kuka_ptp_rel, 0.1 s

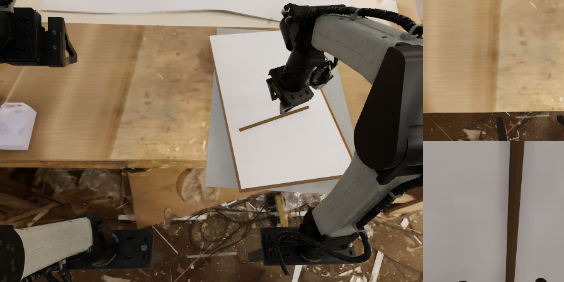R joints 6 103 80 -64 -1 74, 336 -193 101, 3 3 -100, -93 -36 -4, 44. L joints 12 76 99 -84 7 12, 270 270 328, 49 -1 -87, -2 -100 0, 94. Camera -41 4 618, 46 -3 -89, -2 -100 2

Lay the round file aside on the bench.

R: PTP_REL {A1 0.07, A2 -0.24, A3 -0.23, A4 0.24, A5 0.07, A6 0.06}
R: GRIP(43.6)
